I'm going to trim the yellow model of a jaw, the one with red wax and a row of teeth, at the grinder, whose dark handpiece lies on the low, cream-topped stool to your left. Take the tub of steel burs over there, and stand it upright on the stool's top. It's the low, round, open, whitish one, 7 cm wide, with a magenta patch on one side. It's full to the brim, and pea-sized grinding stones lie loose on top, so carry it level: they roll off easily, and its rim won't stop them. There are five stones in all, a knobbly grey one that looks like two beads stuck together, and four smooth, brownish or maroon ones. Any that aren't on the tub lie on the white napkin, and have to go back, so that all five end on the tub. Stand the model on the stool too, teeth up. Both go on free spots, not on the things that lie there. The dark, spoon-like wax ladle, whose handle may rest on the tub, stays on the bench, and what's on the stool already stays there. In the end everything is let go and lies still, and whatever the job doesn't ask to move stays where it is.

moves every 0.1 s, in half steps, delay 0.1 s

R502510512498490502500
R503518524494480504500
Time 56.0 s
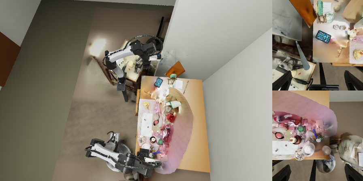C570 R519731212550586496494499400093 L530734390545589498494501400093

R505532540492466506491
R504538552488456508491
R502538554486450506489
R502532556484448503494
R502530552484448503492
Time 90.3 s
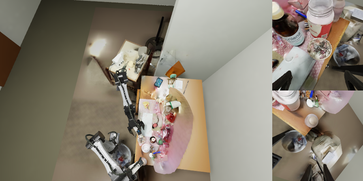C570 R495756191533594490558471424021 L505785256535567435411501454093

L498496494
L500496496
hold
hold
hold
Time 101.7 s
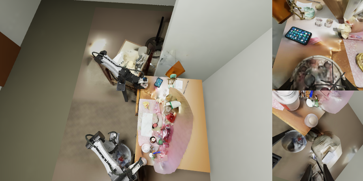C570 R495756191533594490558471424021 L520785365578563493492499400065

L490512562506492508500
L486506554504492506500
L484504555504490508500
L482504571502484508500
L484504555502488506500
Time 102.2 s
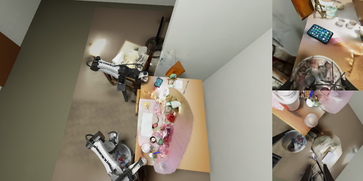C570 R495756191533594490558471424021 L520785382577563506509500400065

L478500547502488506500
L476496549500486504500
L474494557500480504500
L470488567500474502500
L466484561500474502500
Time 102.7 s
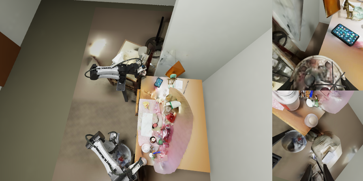C570 R495756191533594490558471424021 L517785396574564521527501404065

L472480545500480500500
L468474549500476500500
L466468553500472498500
L474466543500478496500
L468466547502474496500
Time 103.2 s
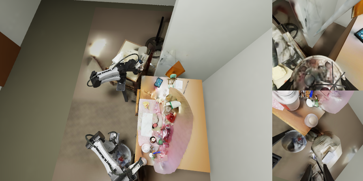C570 R495756191533594490558471424021 L510785409565566536548501412065

L464468549502472496500
L471470541502476496500
L464470547502474496500
L460470549502472498500
L467472543502476498500
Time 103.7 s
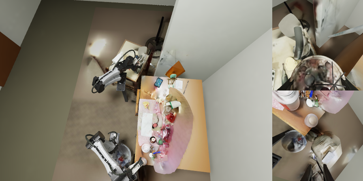C570 R495756191533594490558471424021 L501783421554566552569501428065

L462474545502474498500
L458478547502472498500
L464476545504476496500
L460472551506474496500
L460468555508472494500
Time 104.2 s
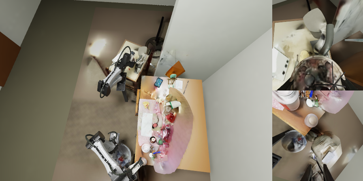C570 R495756191533594490558471424021 L490784430538568562585501447065

L466466549510476494500
L464468555510474494500
L460468563512474496500
L460472565512474496500
L463476573512476496500
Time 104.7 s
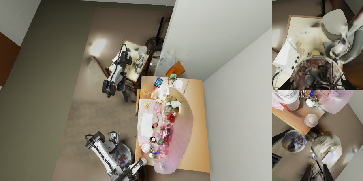C570 R495756191533594490558471424021 L480785439523570568594501467065

L471478581516478497500
L473480585516478497500
L483486591518482497500
L489488600518484497500
L493488600520488497500
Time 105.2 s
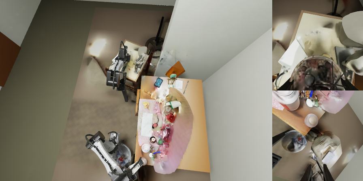C570 R495756191533594490558471424021 L473792450512573568598501481065

L502488604522490497500
L510484610524494497500
L516488615524498497500
L513478594524498495500
L515482593522500495500
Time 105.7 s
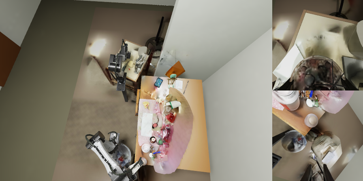C570 R495756191533594490558471424021 L473800464509573568599501485065

L519490593520500497500
L522504603516502497500
L519500583516502497500
L519498583516500497500
L521502587516502497500
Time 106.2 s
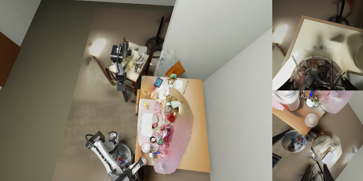C570 R495756191533594490558471424021 L475806477509571570599501485065

L525514597512502496500
L521508577512502496500
L522510573510502498500
L523516575510504498500
L527530587510504498500
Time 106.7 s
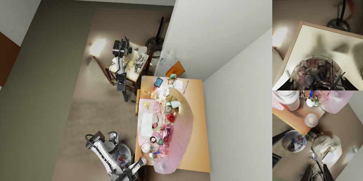C570 R495756191533594490558471424021 L477812490510569572599501485065

L524522567508504498500
L524528557510504498500
L522528553510504498500
L524532555510504498500
L521524543510504498500
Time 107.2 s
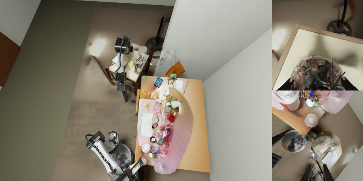C570 R495756191533594490558471424021 L479822501510568573599501485065

L521514537510504498500
L519510533512504498500
L519510533510504498500
L517510527510504500500
L517508525508504500500
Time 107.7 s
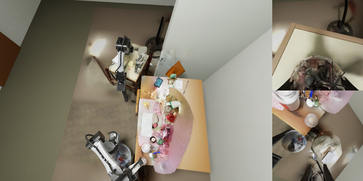C570 R495756191533594490558471424021 L480828505510566574599501485065

L517504523508504500500
L517504523508504500500
L515506521508504500500
L515506519506504500500
L513502516506502500500
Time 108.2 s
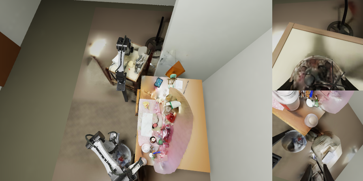C570 R495756191533594490558471424021 L480831507510565575599501485065

L514496514506502500500
L514492514506504500500
L514494514506504500500
L514496512
L512496510
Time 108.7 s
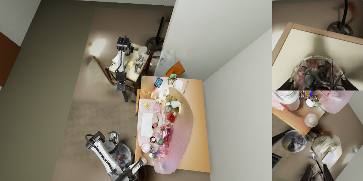C570 R495756191533594490558471424021 L481831507511564576599502485065

L510498506
L504498502
hold
hold
hold
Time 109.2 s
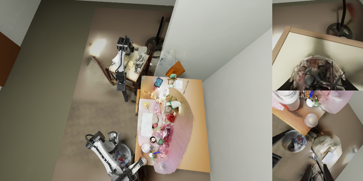C570 R495756191533594490558471424021 L482831509512563577599502483065

L500502500
L500506500
L500508500
L500508500
L500506500
hold
L500502502
L500504502
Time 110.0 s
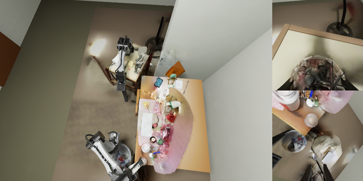C570 R495756191533594490558471424021 L482832508512564576599502483065

L500506502
L500506502
L500506500
L500506500
L500508498
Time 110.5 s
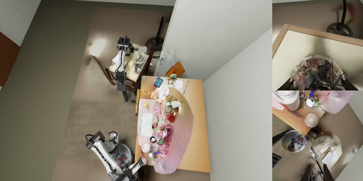C570 R495756191533594490558471424021 L482833509512563577599502483065

L498510498
L500512496
L498514496
L498518494
L498520492
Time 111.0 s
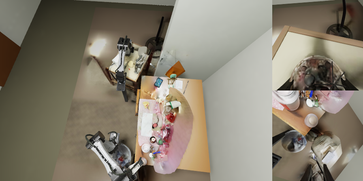C570 R495756191533594490558471424021 L482833509512562578599502483065

L498520492494500500500
L500500500500500500500
hold
hold
hold
L500502498500500500524
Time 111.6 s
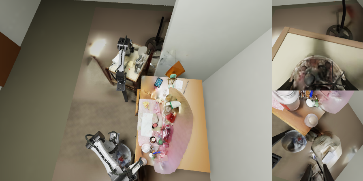C570 R495756191533594490558471424021 L482833510512561579599502483065

L500502498500500500524
L500502498498500500515
L500508494
L498508494
L498508494
L500508494
L498508494
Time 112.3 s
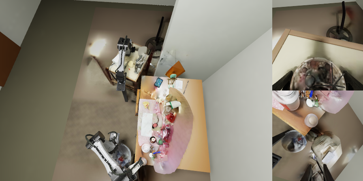C570 R495756191533594490558471424021 L482832511512559580599502483088

L498506496
L500504496
hold
hold
hold
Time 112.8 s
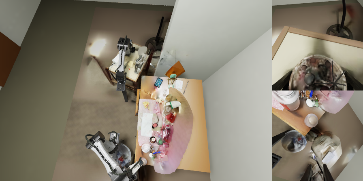C570 R495756191533594490558471424021 L482833510512561578599502483088

hold
L498486492
L497476482
L493454466
L492430456
L492414454
L490416452504498500500
